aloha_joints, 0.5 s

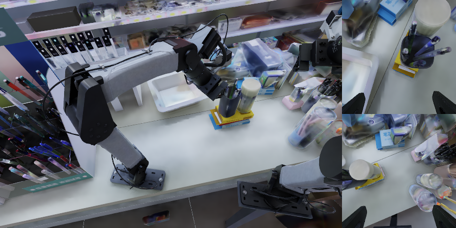R joints -14 76 99 -85 -6 -10, 267 -280 317, 49 -2 -87, -3 -100 0, 92. L joints -38 83 76 -49 3 7, 286 -10 211, 40 -40 -83, -72 -70 -1, 92. Camera -180 19 630, 61 18 -77, 17 -98 -9
[-0.670, 1.444, 1.323, -0.852, 0.061, 0.116, 1.00, -0.239, 1.320, 1.726, -1.475, -0.099, -0.183, 1.00]

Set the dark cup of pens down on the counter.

[-0.715, 1.540, 1.435, -0.871, 0.096, 0.156, 1.00, -0.239, 1.320, 1.726, -1.475, -0.099, -0.183, 1.00]
